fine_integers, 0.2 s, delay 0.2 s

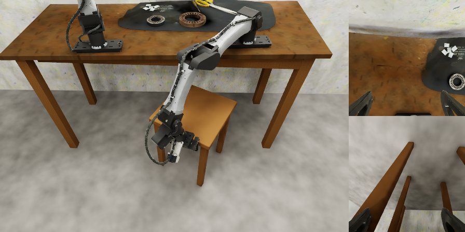R -285 -52 -333, 10 -33 -94, 51 83 -24, 93. L 273 355 312, 46 -2 -89, 2 -100 3, 93. Camera -881 0 539, 67 0 -75, -2 -100 -2
-28462,-5195,-33308,7524,28301,-4416,9301,27339,35478,31242,30296,346,7458,9308

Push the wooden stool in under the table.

-25920,-11715,-33477,4813,27697,-5758,9298,27337,35473,31246,30295,333,7460,9320
